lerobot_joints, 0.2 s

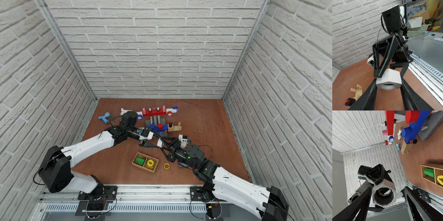R joints 54 41 22 12 -2 102, 183 -53 235, 56 82 -13, -26 3 -96, 66. L joints -37 84 57 -7 64 47, 190 -31 244, -26 -94 -23, -91 32 -28, 43. Camera -140 -73 889, 64 1 -77, 1 -100 0
{"right_j1.pos": 53.8, "right_j2.pos": 41.2, "right_j3.pos": 21.5, "right_j4.pos": 12.1, "right_j5.pos": -2.4, "right_j6.pos": 102.2, "right_grip.pos": 75, "left_j1.pos": -37.2, "left_j2.pos": 83.5, "left_j3.pos": 56.5, "left_j4.pos": -6.6, "left_j5.pos": 64.4, "left_j6.pos": 46.9, "left_grip.pos": 48}

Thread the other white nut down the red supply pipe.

{"right_j1.pos": 54.4, "right_j2.pos": 41.0, "right_j3.pos": 21.4, "right_j4.pos": 13.4, "right_j5.pos": -1.4, "right_j6.pos": 102.5, "right_grip.pos": 75, "left_j1.pos": -37.2, "left_j2.pos": 83.5, "left_j3.pos": 56.5, "left_j4.pos": -6.6, "left_j5.pos": 64.4, "left_j6.pos": 46.9, "left_grip.pos": 1}
